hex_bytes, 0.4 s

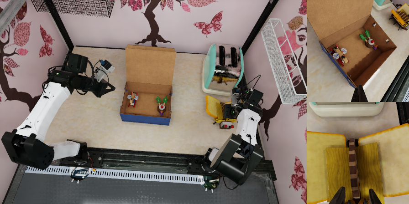R 399 813 418, 5 87 50, 100 -1 -8, 32. L -172 675 455, 67 69 28, 62 -31 -72, 0. Camera 915, 2 87 50, 100 -2 0

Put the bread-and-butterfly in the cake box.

7FA7FC80B8047FB7FAA4D800800800800800800FFF
